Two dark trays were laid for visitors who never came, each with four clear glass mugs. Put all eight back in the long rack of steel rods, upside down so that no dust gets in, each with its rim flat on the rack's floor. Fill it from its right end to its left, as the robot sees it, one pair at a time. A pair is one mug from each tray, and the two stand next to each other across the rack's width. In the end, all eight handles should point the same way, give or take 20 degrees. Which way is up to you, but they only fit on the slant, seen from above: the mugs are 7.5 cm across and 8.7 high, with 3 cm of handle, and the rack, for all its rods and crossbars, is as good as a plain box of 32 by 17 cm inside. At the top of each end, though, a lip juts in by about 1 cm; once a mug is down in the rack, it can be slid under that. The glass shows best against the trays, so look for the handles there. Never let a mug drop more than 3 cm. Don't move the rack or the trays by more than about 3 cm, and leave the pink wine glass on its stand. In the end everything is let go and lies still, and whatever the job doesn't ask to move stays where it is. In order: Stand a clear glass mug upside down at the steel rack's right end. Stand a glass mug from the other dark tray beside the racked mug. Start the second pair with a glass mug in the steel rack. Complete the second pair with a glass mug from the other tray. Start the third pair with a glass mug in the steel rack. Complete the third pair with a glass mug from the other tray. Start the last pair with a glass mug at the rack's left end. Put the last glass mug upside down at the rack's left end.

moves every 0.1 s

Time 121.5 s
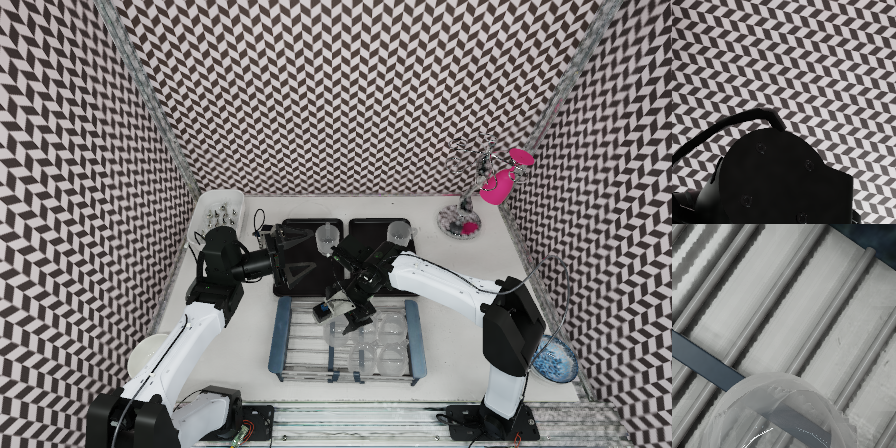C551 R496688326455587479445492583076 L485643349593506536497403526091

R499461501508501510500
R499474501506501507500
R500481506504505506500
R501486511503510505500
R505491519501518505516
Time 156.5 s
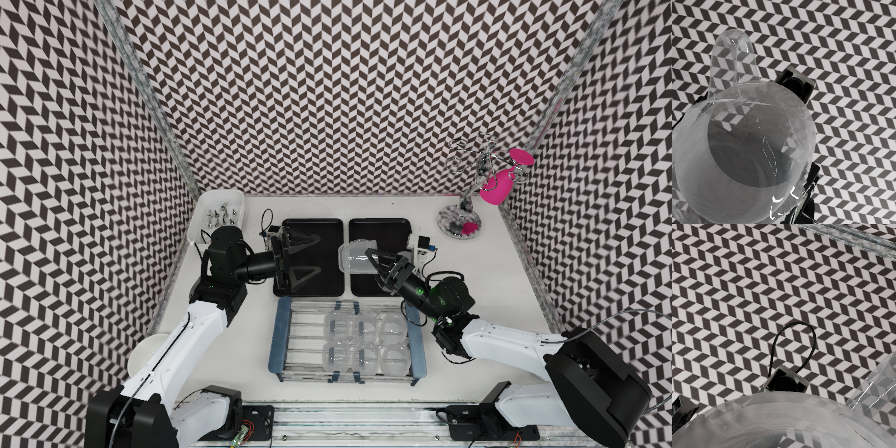C551 R514646350422476558501592539074 L488644346595507530500403524091

R508475494508501507490 L497501502498498498500
R505485497505501505490 L497500501
R503493499503501502490 L497500501
R501498500 L497500501
L498500500
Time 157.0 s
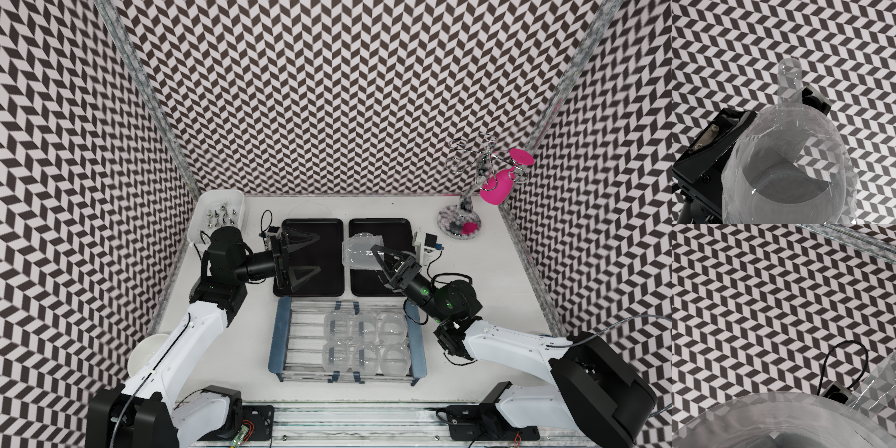C551 R516640349424468557496589545074 L488644347595506531498404526091

R500502501
R500502501
R499502501
R499502500
R499502500
R500502501
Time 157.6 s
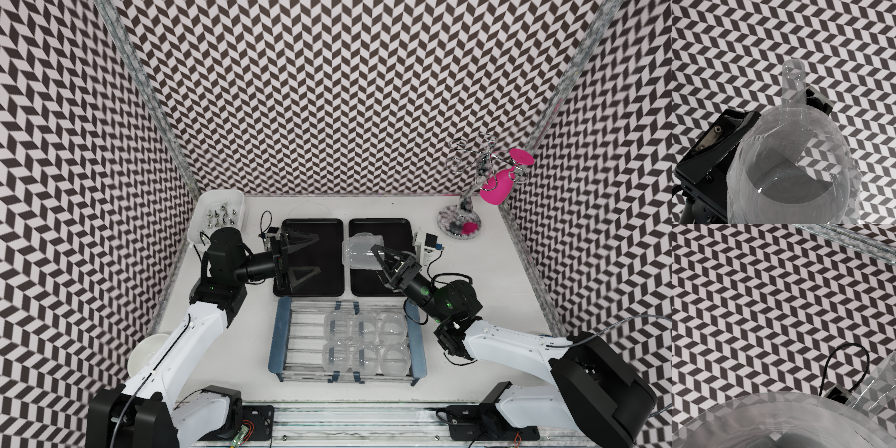C551 R516640349424468557496589545074 L488644347595506531498403526091

R499502500
R499502500
R499502500
hold
L502500503500498500500
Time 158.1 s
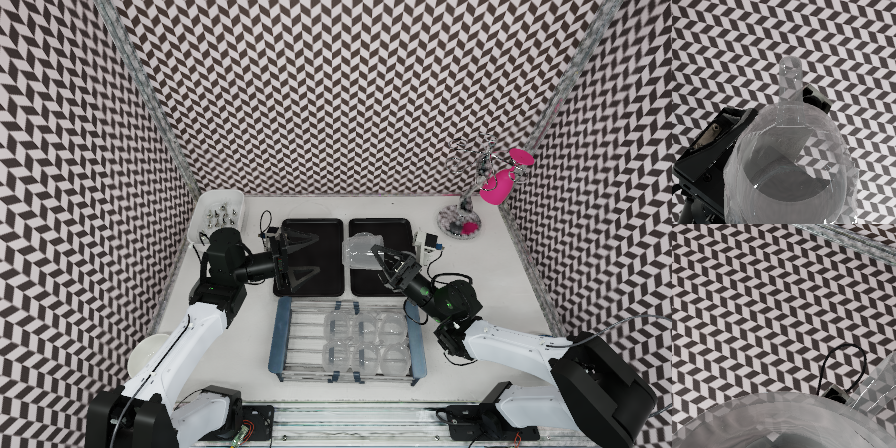C551 R516640349424468557496589545074 L488644346595506531498403526091

L505499505500497500500
L514498506501497500500
L522497506
L528497505
L528497507
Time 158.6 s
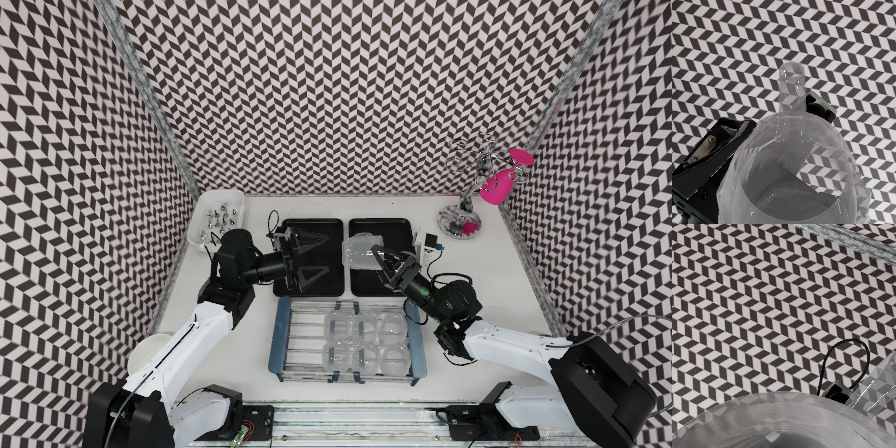C551 R516640349424468557496589545074 L494645347594507532498403525091

L520494507
L518491507
L517489506501498498500
L518490505
L516491504
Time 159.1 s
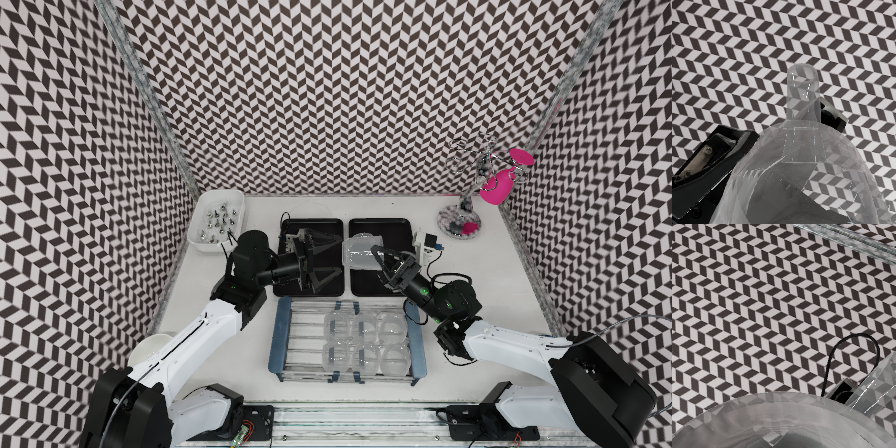C551 R516640349424468557497589545074 L500645347594507533498403526091

L513491504501500499500
L513490504
L513490504
L514491503
L511492503501501498500
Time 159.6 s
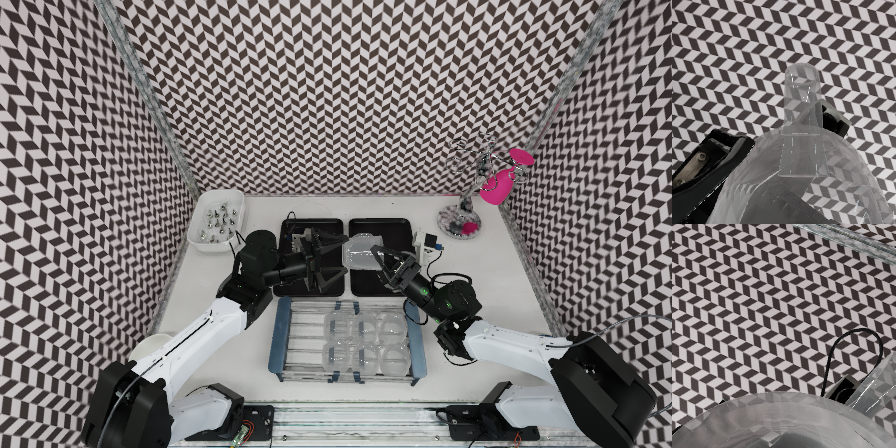C551 R516640349424468557497589545074 L504645347594508533499403526091

L509492503
L508492503
L507492502
L507492501
L506493502
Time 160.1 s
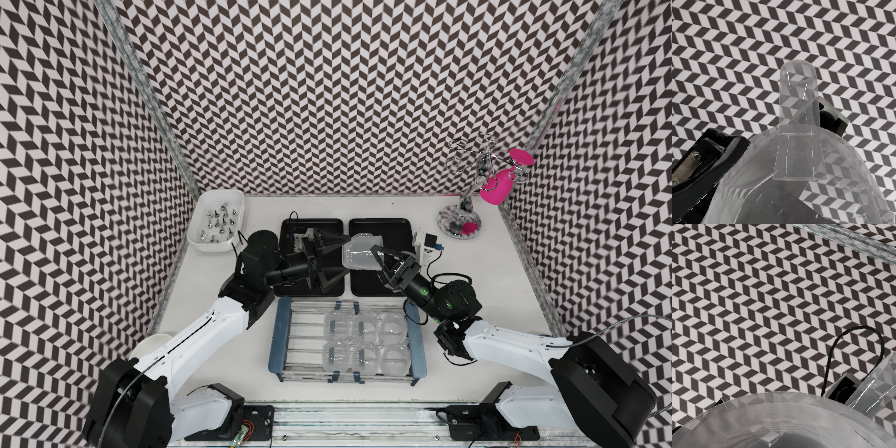C551 R516640349424468557497589545074 L505645347594507532498403525091

L506493502
L505493502
L505494502
L504494502
L503495501
L502497501
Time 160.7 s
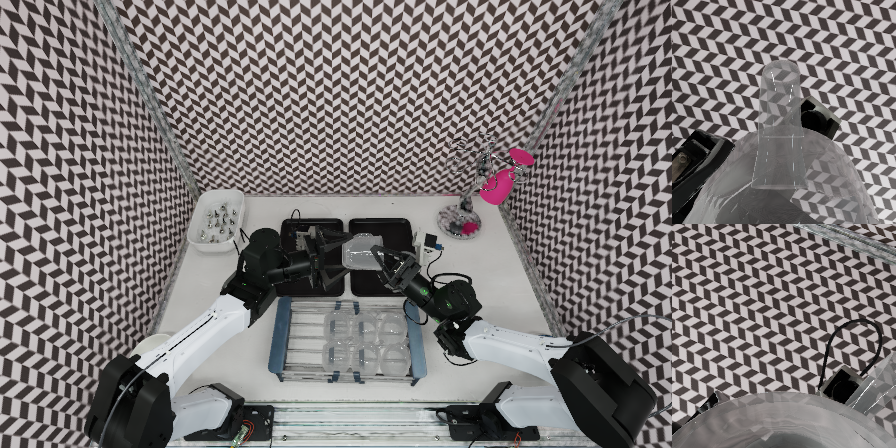C551 R516640349424468557497589545074 L506643347595506532497403525091

hold
hold
hold
hold
hold
L500500500499500501460
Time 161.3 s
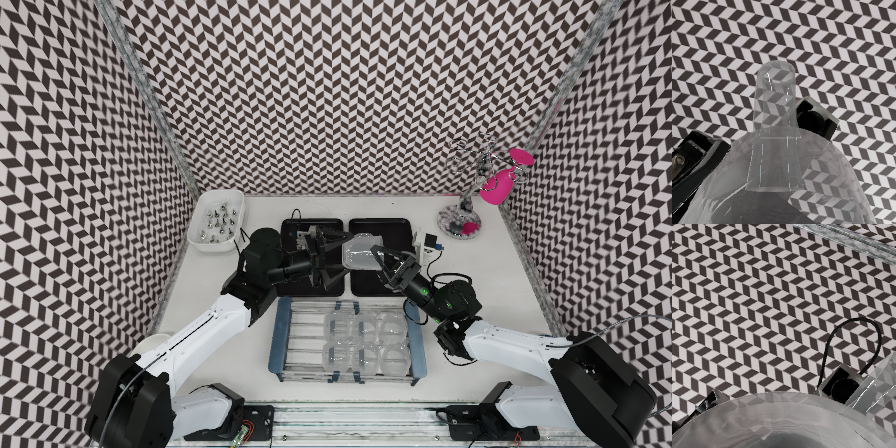C551 R516640349424468557497589545074 L506643347595505532497403525081

L500500500499500501460
L499501499499500501460
L499500499500500500460
L499500499500500500460
L499500499500500500460
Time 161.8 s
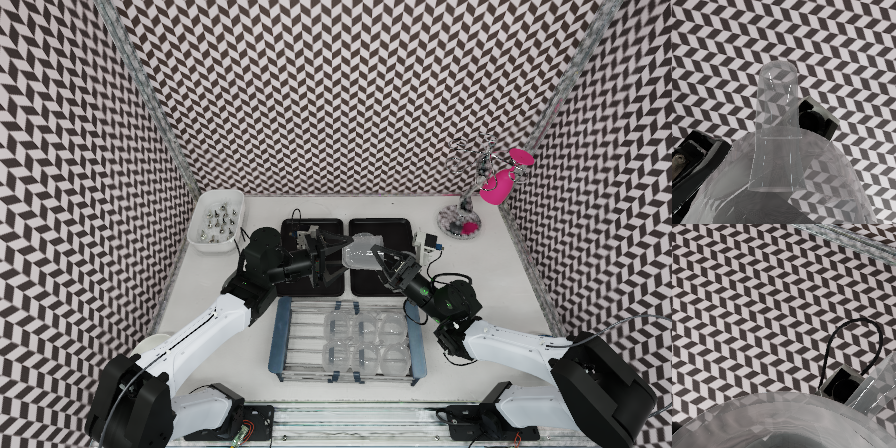C551 R516640349424468557496589545074 L506643347595506531497403525068

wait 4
R500501500
R500502500
R499502500499499499519 L500499499
R499503500499499499519
R502504498499498499517 L497500497500502500490
R506506498498497498500 L494497496502503499490
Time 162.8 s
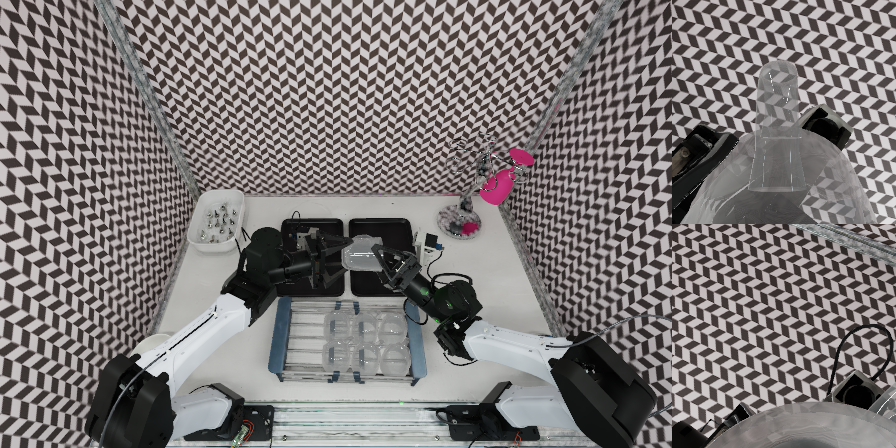C551 R516640349424468557496589545091 L506645347594508532499404528068

R518510497497496497500 L487500494502504501490
R529513497496496495500 L481503492503505503490
R534518500493496491500 L479507490507508508490
R530523502490495486500 L482511487510511513490
R520530504488494480500 L488512484513515516490
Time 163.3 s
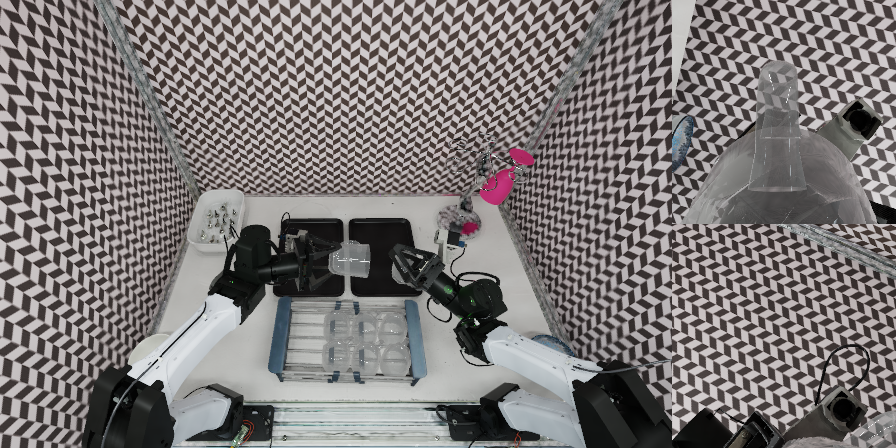C551 R527639349423470556500588548091 L499648347594515530507404528068

R512536505487494475500 L490506483516516518490
R507535506487494472500 L491505484518517519490
R507531506488495471500 L490511484516518520490
R509532506488496470500 L489518484514518521490
R511536505487496470500 L488522483512518521490
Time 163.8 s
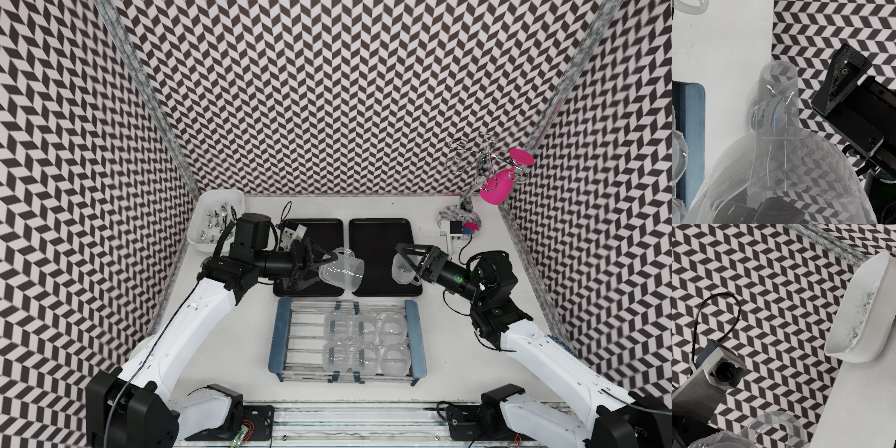C551 R533646353417501555529586542091 L494651342591537518537407506068

R513538504486497469500 L487522484512517522490
R515539503485497469500 L486520486513517522490
R516541502485498469500 L486518488514516522490
R518541501484498469500 L487518489514516521490
R520541500485499469500 L488518490514516521490
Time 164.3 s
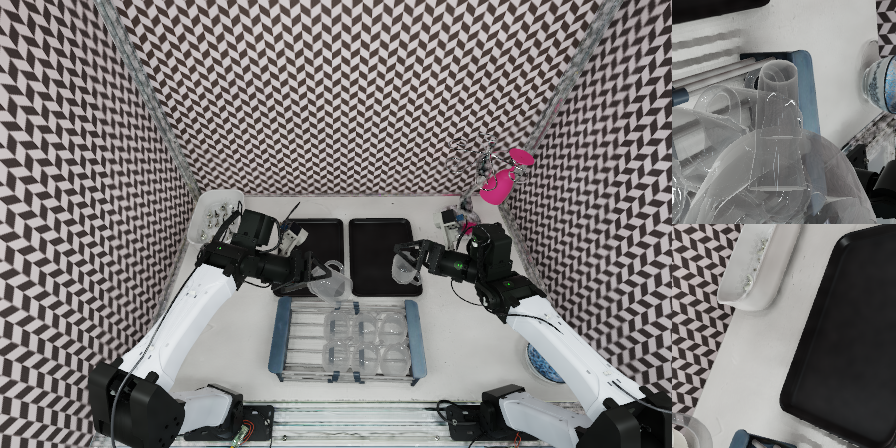C551 R537654357421534552556574537091 L488658339579560512561422484068

R521538500485499468500 L489517491513517521490
R523536499487500468500 L490517491513517521490
R523533499487500468500 L489516492513516521490
R523531498488500469500 L489516492513515521490
R523529498488499469500 L488515493513515522490
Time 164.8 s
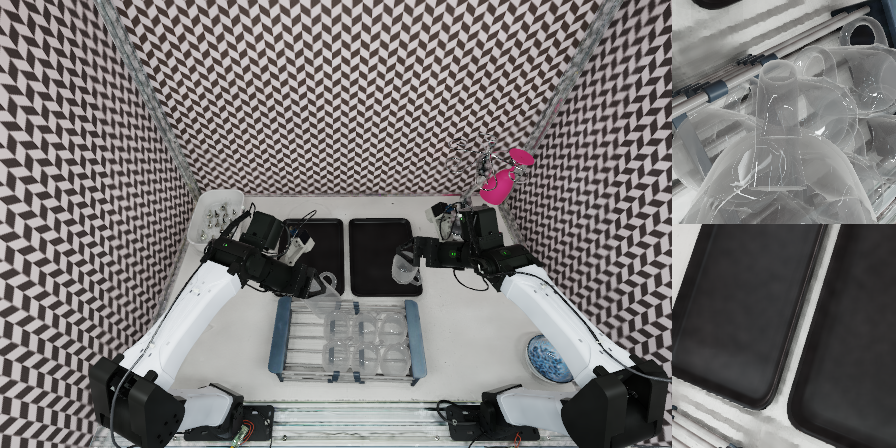C551 R543662362439563548579552532091 L484664336562578510574446461068

R522528497488499469500 L488514494513515522490
R522527497488499469500 L488512494514514521490
R523526496488499469500 L487512494514514521490
R523525496488499470500 L487511494514513521490
R521519493490500477500 L488509495510509516490
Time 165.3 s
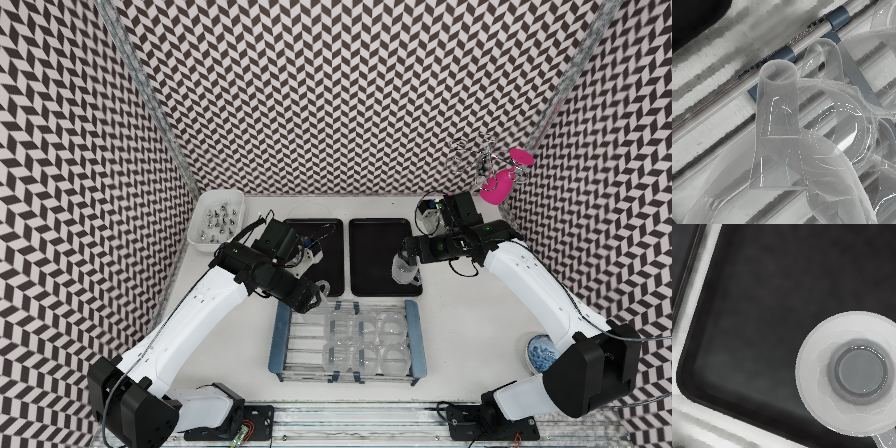C551 R548669365462583541591525533091 L481668334542589516577474441068

R518517493491500479500 L489512494507508514490
R516515493491501482500 L490513494506508513490
R512513495491500483500 L492513492505508513490
R511512494492501487500 L494510493504507510490
R511511492492501488500 L495509493503506508490
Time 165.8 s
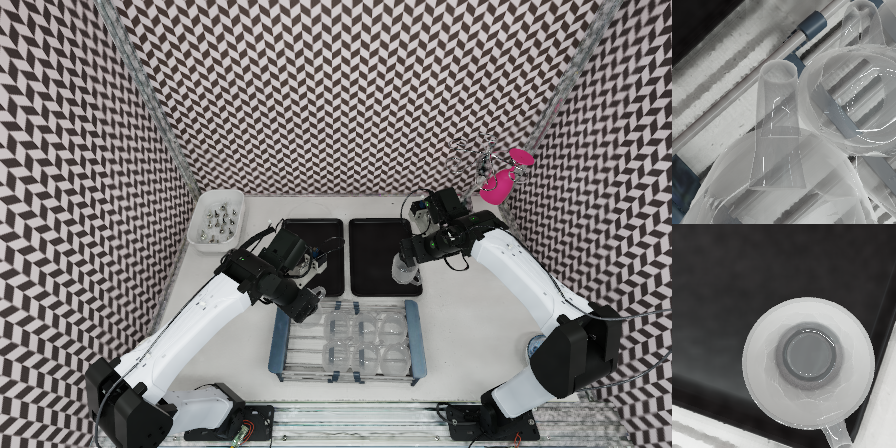C551 R550673367477590537594510534091 L479671332531593520573490433068

R510509492493501489500 L495509493503506508490
R508508494493501490500 L496509492503506508490
R507508493493501493500 L497508493502505506490
R507507492493501495500 L497506495501503504490
R507505491494502496500 L497505496500502503490
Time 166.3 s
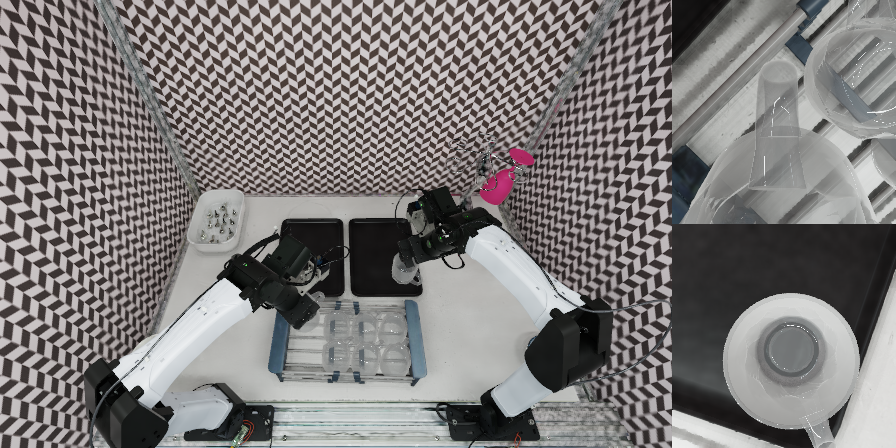C551 R551674367482591536594505535091 L478672330526594521570496429068

R506504491494502497500 L499504497
R506504491494502497500 L499504497
R506504491494502497500 L499504497
R505505491495502497500 L499504497
R504505492496502498500 L499504497
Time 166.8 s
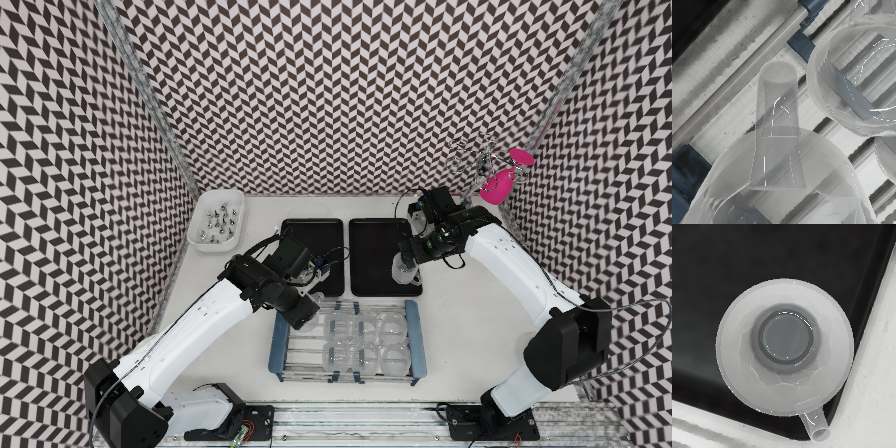C551 R552675366484593534594503534091 L478673330526594521570497428068

R503503495497501499500 L499503497
R501502497 L499502498
hold
hold
hold
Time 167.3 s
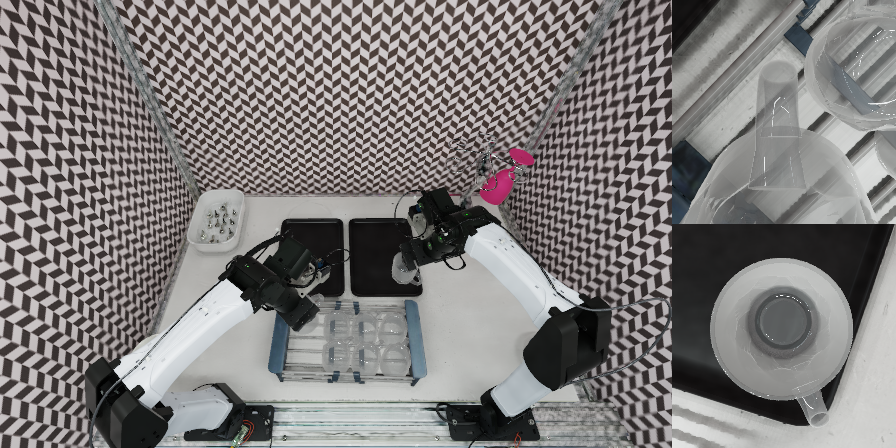C551 R553675365486594531594503533091 L478673329525595520569497428068

hold
R497504505502500501500 L501501501
R496508508503500502500 L502502502501500499490
R494522511504500502500 L504507503
R493537510503500501500 L505511504502500498490
R494545508 L506515505503500498490
R494544508 L506516506503499497490
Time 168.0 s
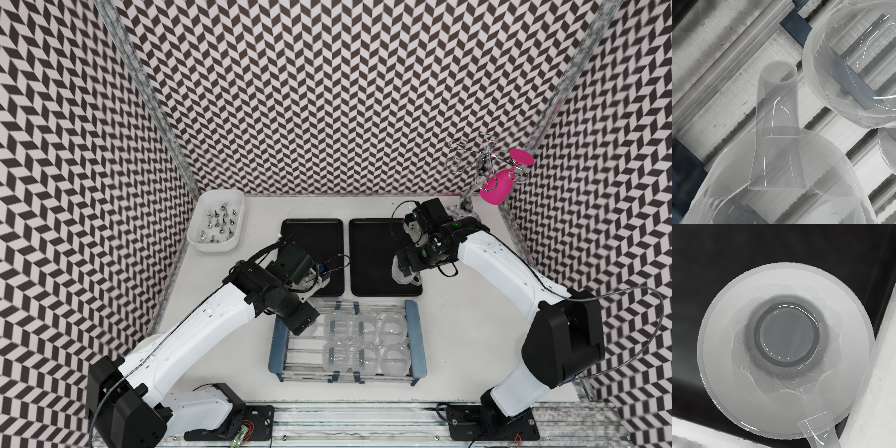C551 R551686366485594532594504533091 L478678328524595519569497428068

R495536509503500501500 L507516507504499497490
R496530509503500501500 L507516509504499497490
R495524512 L507517509504499497490
R495523513 L507518509504499497490
R494521516501500500500 L506519509503499497490
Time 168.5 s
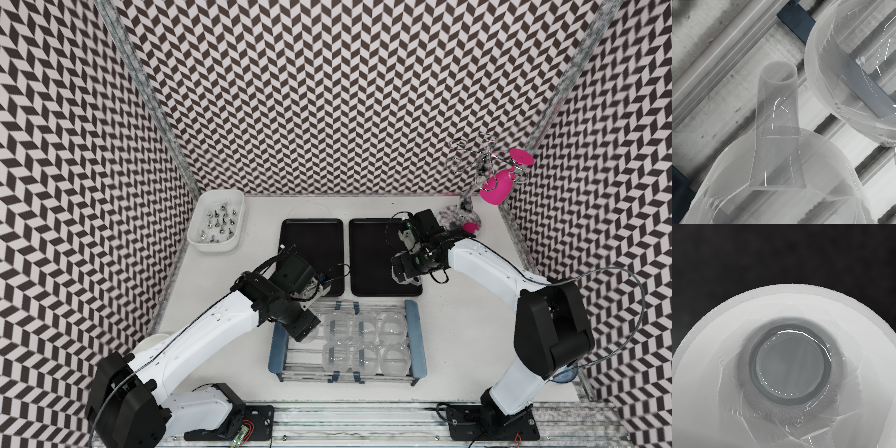C551 R550697369485593532594504533091 L478687328524595519569497427068

R494519517 L506518508503499497490
R496513514 L506512509503499497490
R495505515 L506511509503499497490
R495501515503500501500 L505510508502499498490
R496502515503500501500 L504511507
